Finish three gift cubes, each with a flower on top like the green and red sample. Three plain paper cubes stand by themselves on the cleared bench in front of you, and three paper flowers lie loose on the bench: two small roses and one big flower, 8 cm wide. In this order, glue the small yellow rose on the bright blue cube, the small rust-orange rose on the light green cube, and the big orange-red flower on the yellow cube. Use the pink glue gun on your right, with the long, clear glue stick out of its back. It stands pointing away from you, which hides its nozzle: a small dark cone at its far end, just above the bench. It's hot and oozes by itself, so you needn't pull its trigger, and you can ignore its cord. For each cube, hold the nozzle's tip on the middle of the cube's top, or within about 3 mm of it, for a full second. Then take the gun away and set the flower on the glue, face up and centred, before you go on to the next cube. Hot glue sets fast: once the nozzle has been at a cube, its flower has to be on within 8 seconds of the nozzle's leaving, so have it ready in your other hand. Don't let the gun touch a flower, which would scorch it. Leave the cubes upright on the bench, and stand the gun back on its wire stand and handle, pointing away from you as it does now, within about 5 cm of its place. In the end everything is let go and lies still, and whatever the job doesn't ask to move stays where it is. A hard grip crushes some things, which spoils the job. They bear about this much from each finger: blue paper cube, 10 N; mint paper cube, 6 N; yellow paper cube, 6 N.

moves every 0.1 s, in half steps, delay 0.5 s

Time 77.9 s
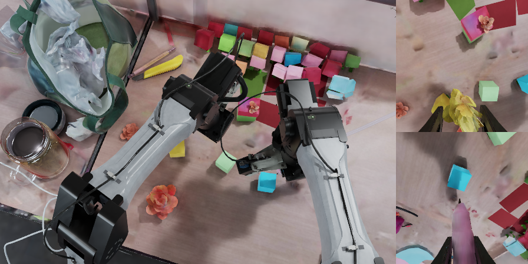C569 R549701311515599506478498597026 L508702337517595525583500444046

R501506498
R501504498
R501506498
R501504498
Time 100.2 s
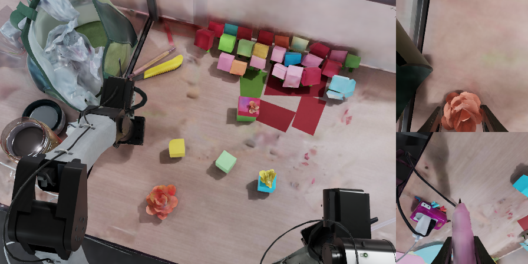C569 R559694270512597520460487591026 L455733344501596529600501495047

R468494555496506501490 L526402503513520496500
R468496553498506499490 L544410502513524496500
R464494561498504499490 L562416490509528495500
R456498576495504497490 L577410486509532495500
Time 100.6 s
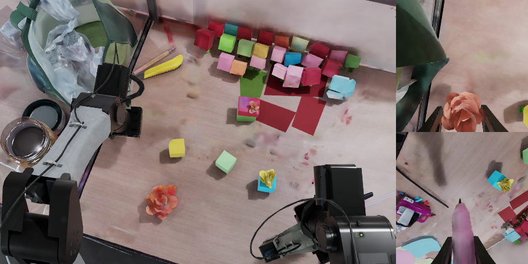C569 R553690281511597521459485590026 L455719344501596529600501492047

R470502555495504497490 L559422495511524495500
R470504555495504497490 L559432495511520495500
R467500564497504497490 L563440488507518496500
R456502578497504497490 L575442484507518496500
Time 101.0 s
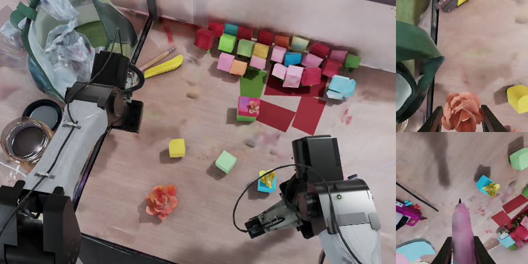C569 R547689291510598519459487590026 L460709343504596527598501481047

R454510578496504495490 L564462491507512496500
R455510580 L544484495505504496500
R455506582 L530500497
R467504558 L521500502
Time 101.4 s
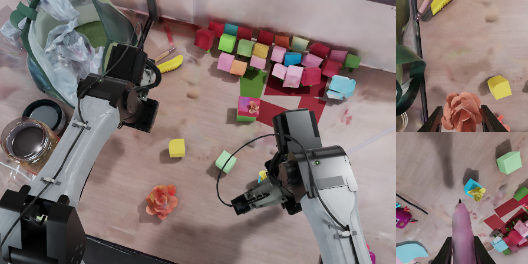C569 R542690300510598515460490591026 L469702341508596527595501469047

R469520549 L517506501
R469528543 L513506502
R467534543 L510510499
R472534531 L509512495
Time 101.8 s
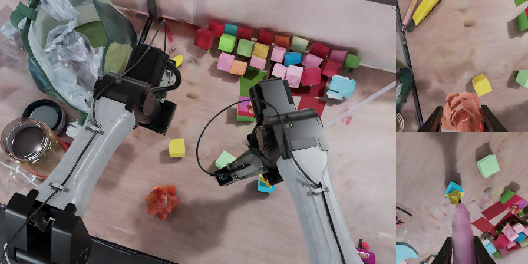C569 R534691313510599513460492591026 L478700340511596528593500463047

R479534521 L506512492
R483530513 L506510492
R486530508 L504506493
R485534506 L504506493
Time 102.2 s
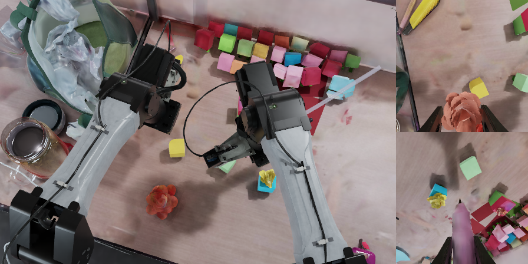C569 R530694321510598514460491591026 L480700341512595529593500463047

R489536499494500495490 L504506493
R489534499494500495490 L504506493
R489534499 L504506493
R489536499 L504506493
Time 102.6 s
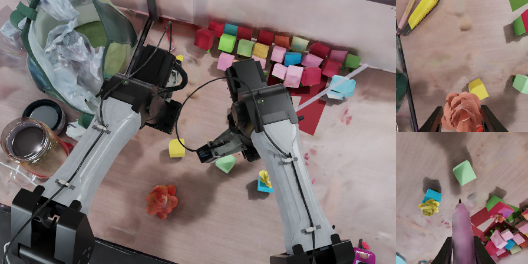C569 R528697323510598515461490591026 L480701341512595529593500463047

R489532497 L502502493
R491524498
R493518498
R494518500
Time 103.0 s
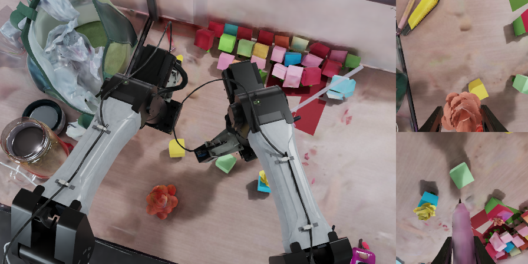C569 R527700324510598514460491591026 L480702341512595529593500464047

R493518498
R493516498 L500496500
R494516500 L500496500
R494516500 L500496500
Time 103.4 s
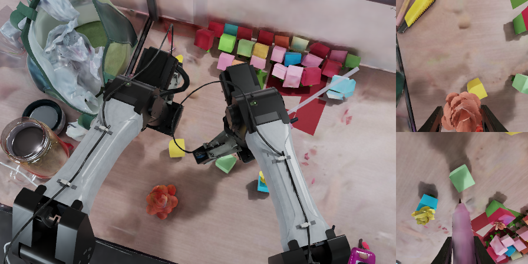C569 R526702323510598514460491591026 L481702340511595528593499464047

R494516500 L500494500
R494516500 L500494500
R494516500 L500494500
R494516500 L500494500
R494516500 L500494500
R494516500 L500494500
R485528500 L502502501
R480536502495498497490 L506508505
R479542500493498496490 L507510504
R479542500491498497490 L507514502500502500500
R482546501491498497490 L505516503
R480542504493498498490 L502518501
R482530503 L502516501
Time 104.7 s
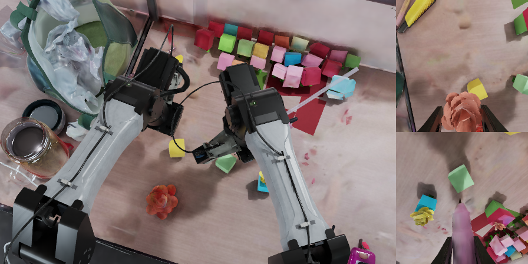C569 R525703324510598514460491591026 L481703341511595529593500464047

R483528505 L504520501
R484534503495498497490 L504522501
R487534504493496498490 L504522501
R488534501493496498490 L502522501
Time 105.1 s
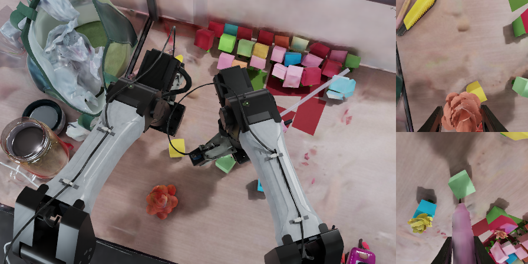C569 R524707324511599511459494591026 L482703341512595530593500464047

R488528501495498497490 L500520500
R490522503 L500518500
R490520501 L500516500
R488520501 L500516500
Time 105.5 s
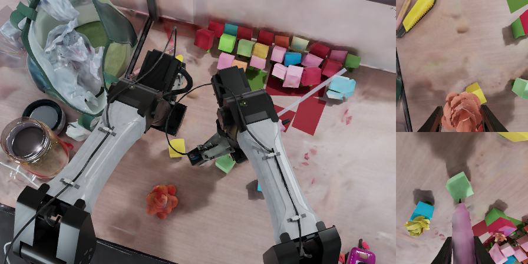C569 R523708324511599512458494591026 L482704341512594531593500463047

R490520501 L500516500
R490520501 L500516500
R490520501 L500514500
R490520501 L500514500
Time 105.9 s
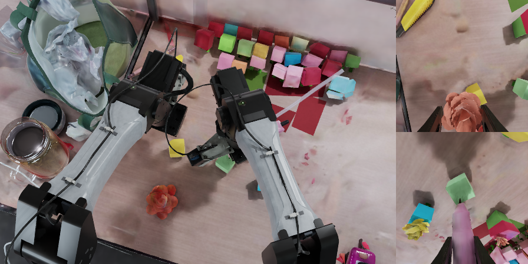C569 R523709324511599511458495591026 L483705342512594530593500463047

R490520501 L500512500
R490518501 L500508500
R494510502 L500508500
R497504503 L500508500
R497504503 L500508500
R497504503 L500508500
R497504503 L500508500
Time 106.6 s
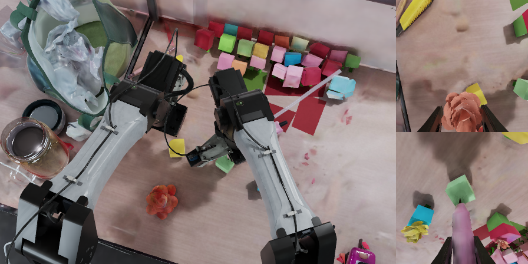C569 R522711324512599509458496590026 L483706342512595530593500463047

R497504503 L500504500
R497504503
R497502503
R497502503
R499502502
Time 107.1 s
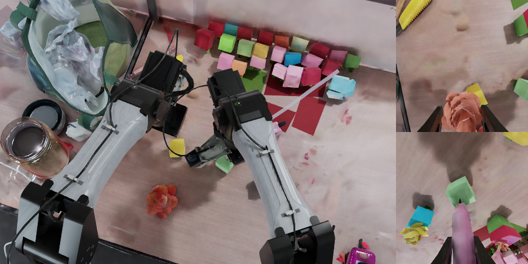C569 R522711324512599509457496590026 L483707342512595529593500463047

hold
hold
hold
hold
hold
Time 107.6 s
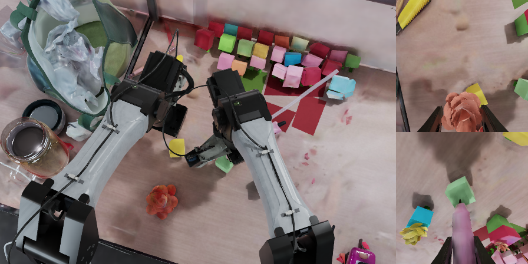C569 R522711324512599510457496590026 L483707342512595529593500463047

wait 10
R499472502505500503490
R497442505509500503490
R497416509514500506490
R502408485512500505490
R507416460507500504490
R515430431
R521424415510502505490
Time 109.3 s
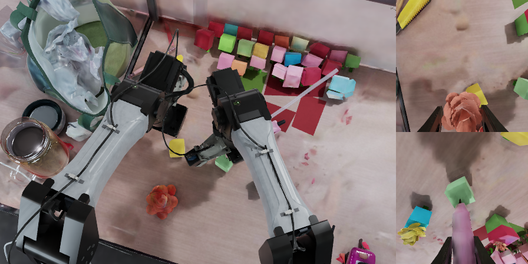C569 R522710325512599510457495590026 L483707341512595529593500463047

R521422410516502506490 L524500482500508500500
R521428410517502508490 L546500464500514500500
R522444406519502507490 L565504452500520500500
R524458405521502508490 L566506449500520500500
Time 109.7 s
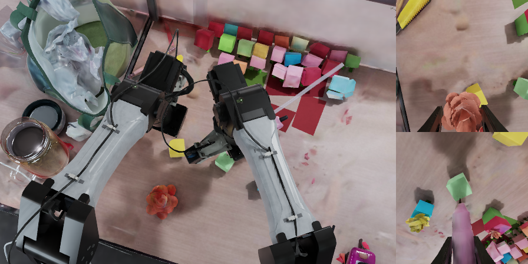C569 R522704322512599510457496590026 L483707341512595529593500463047

R525462401522504510490 L564500456502520499500
R518464426517504509490 L542496471503514497500
R516472428519504509490 L542502471503514497500
R517486422521502508490 L550510464501518498500
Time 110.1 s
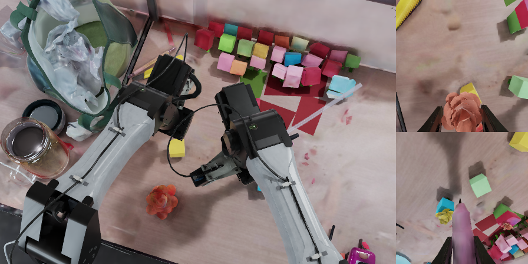C569 R526697309510598516458490590026 L489708337513595527590500457047

R522492406519502509490 L558512458502522499500
R518498428519502509490 L564524456502524499500
R511510453517504508490 L555534461500522500500
R507524467510502505490 L542540467497518503500
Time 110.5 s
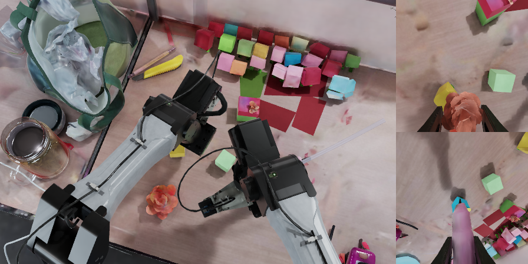C569 R528694297507597525460480589026 L499709332516595526585500448047

R504530480505502503490 L528544475497514503500
R503522491507502502490 L522542483498512501500
R501514496507502504490 L513536486498510501500
R503506491 L509532487497508503500
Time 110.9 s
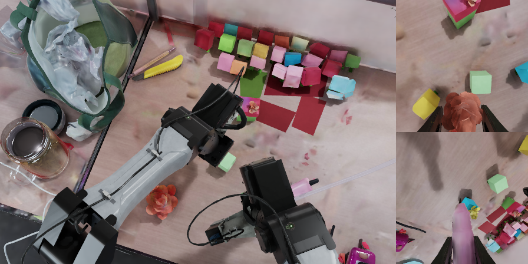C569 R531695287503594534462470587026 L511711326521594526578500438047

R505500488 L505530490499506502500
R505496488 L506528492
R505494490 L502524491
R505494490 L500524492
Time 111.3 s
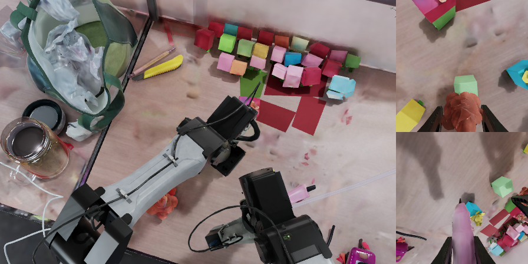C569 R530701286503594534462469587026 L515716323521595524575500434047

R505494490 L500524494
R505494490 L498522494
R505494490 L498520492
R505494490 L498518494
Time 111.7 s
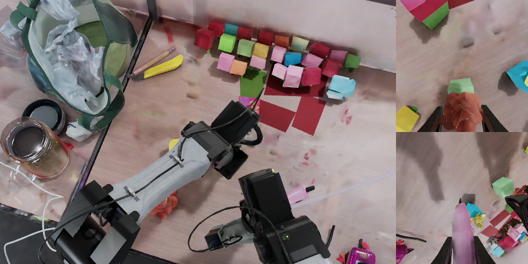C569 R530702286503594534463469587026 L517719322522595524574500433047

R503492491 L498516494
R503490495 L496514493
R501494498 L496512493
L496510495
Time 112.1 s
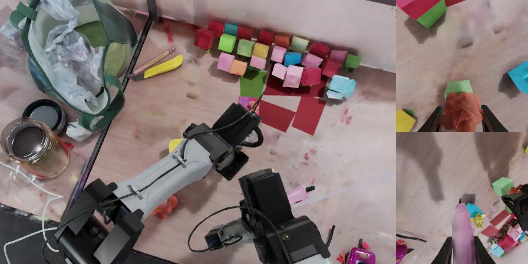C569 R530702286503594534463469587026 L517721322522595524574500432047

L496510495
L496510495
L496510495
L496510495
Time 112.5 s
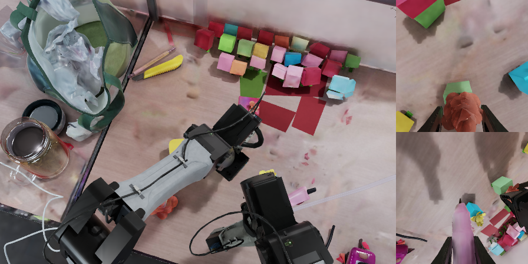C569 R531701285502593536463468587026 L517722322522595523574500432047

L496510495
L496508495
L499504496
hold
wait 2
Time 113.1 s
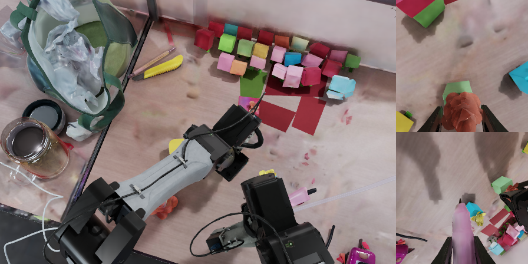C569 R531701285502593536463467587026 L517722322521595523574500432047

hold
L499500502
L497500505500498500500
L498500507
L496500507
L498500507
L498498507
L498498507
L498498507
L499498504
L499498504
L499498504
L499498504
L499498504
L501498504
L501498504502498499522
L501498504502498499522
L501498504502498499512
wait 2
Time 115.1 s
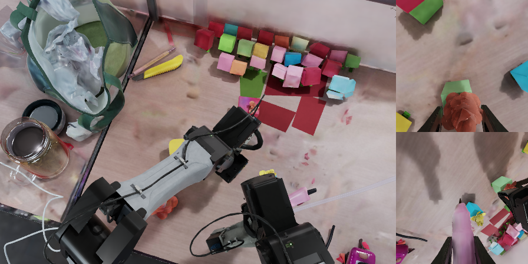C569 R531701285502593536463467587026 L517723322521595523573500432047

hold
hold
hold
hold
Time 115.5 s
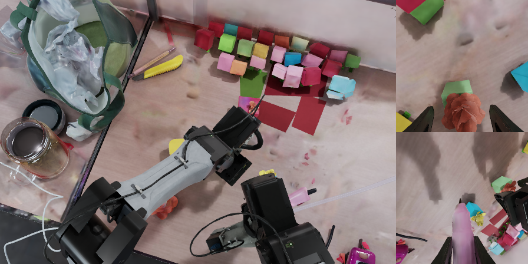C569 R531701285502593536463467587026 L517723322521595524574501433069

hold
L504470505503500495500
L509442508506500492500
L502406501506500492500
L498370499508500491500
L480368489511500488506
L465382481514498485506
L447408470509496489500
L427450457505494494507
L421478450503492497507
L418492447503492497500
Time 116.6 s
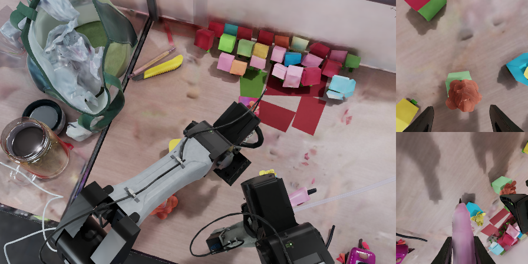C569 R531701285502593536463467587026 L515713320520595523574501433072

L444486466507492494500
L443484471508492493506
L438488466508492493506
L422492454507490494500
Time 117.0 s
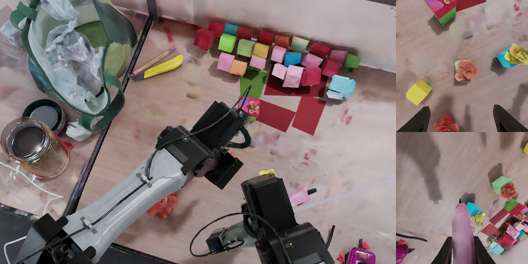C569 R531701285502593536463467587026 L506704314523594527576500435081

L445488470507492494500
L445492470508492493506
L437502464507492494506
L427506457507492494500
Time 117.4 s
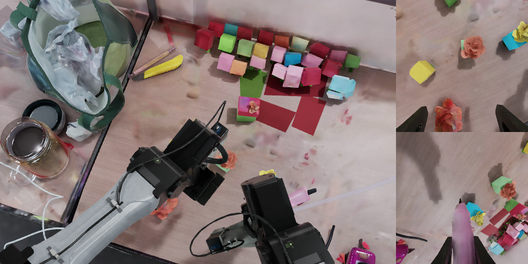C569 R531701285502593536463467587026 L498704309523593529578500437085

L443518469508494493500
L462534478505498494500
L473544485503500497500
L481536487
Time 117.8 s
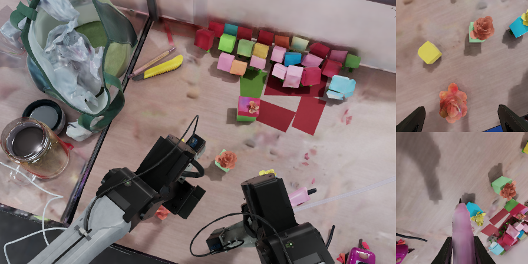C569 R531701285502593536463467587026 L486704302524591533581500441091

L491526490
L499520496
L501520496
L499520496
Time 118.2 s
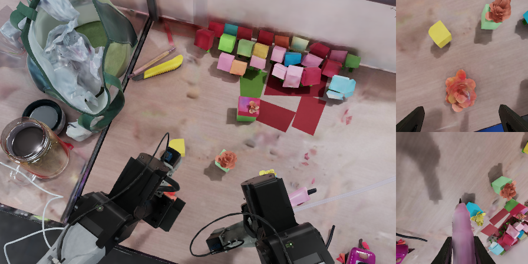C569 R531701285502593536463467587026 L478709299524589538584500446091

L498518494
L498520494
L501520496
L500522494
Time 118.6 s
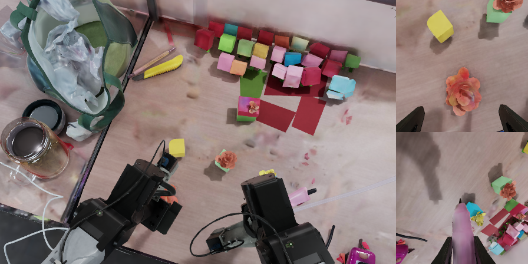C569 R531701285502593536463467587026 L477713299525588540584501446091

L498516494
L498510492
L500504494
L500504494
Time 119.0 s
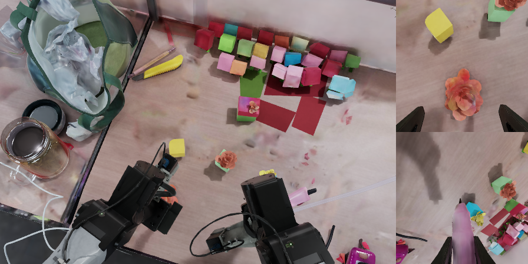C569 R531701285502593536463467587026 L478715299525588540584501446091

L500504494
L500504494
L500504494
L500504494
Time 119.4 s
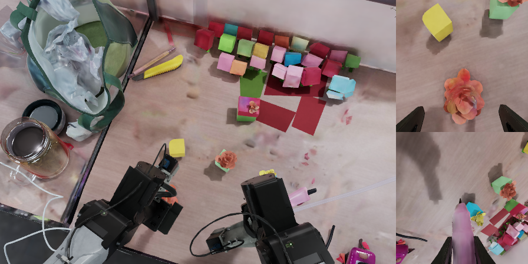C569 R531701285502593536463467587026 L478717299525589539584501446091

L498502494
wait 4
L502516501497500503500
L506534505492500507500
L506550507488500508500
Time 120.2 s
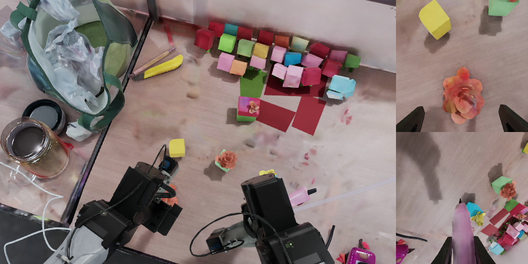C569 R531701285502593536463467587026 L477718298525589538583500445091

L503554503486500510500
L502540501490500507500
L502534501492500507500
L502528501493500504500
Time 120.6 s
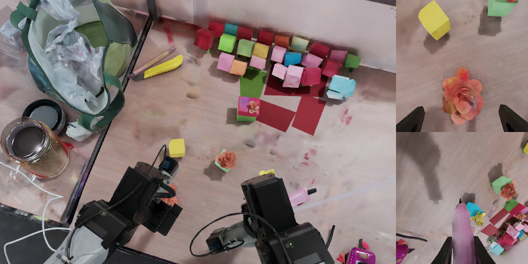C569 R531701285502593536463467587026 L478719299525589538583500445091

L502528499491500505500
L502522499493500504500
L502520501495500504500
L503518503495500504500
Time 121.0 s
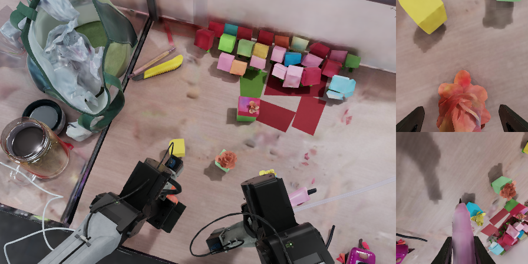C569 R531701285502593536463467587026 L478726300522592533583500445091

L503518503495500504500
L503516503
L504510505
L503508503
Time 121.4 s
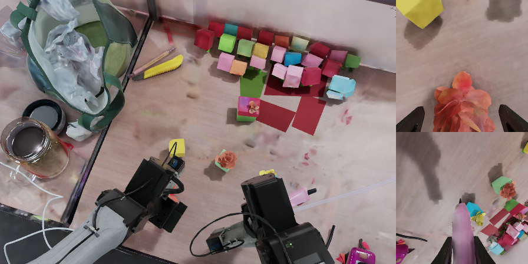C569 R531701285502593536463467587026 L479730300520594529583500445091

L502506501
L500506500
L500506500
L500506500
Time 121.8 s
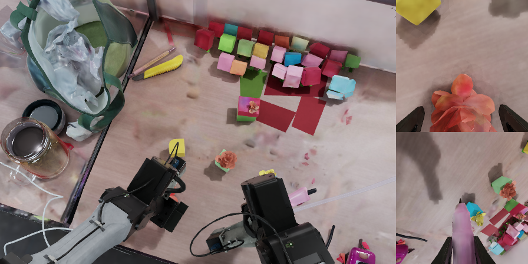C569 R531701285502593536463467587026 L479732300519594528583500445091

L500506500
L500506500
L500506500
hold
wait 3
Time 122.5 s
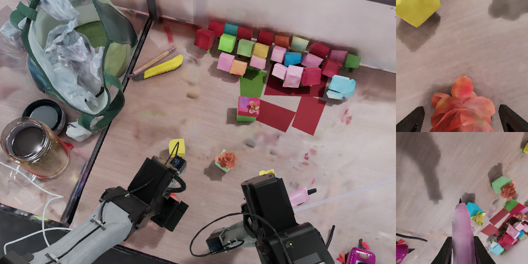C569 R531701285502593536463467587026 L479732300519594528583500445091

hold
L502498501500498500495
L502498501500498500495
L502498501500500500494
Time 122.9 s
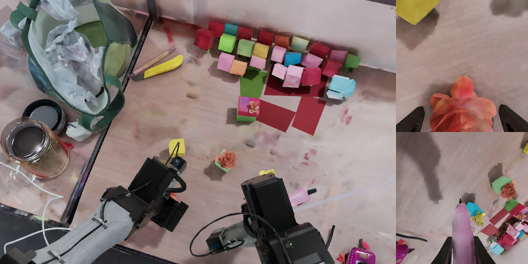C569 R531701285502593536463467587026 L479733300518595527583500445092

L502498501500500500494
L502496501500500500494
L502496501500500500494
L502496501500498500494
L502496501500498500494
L502496501500500500494
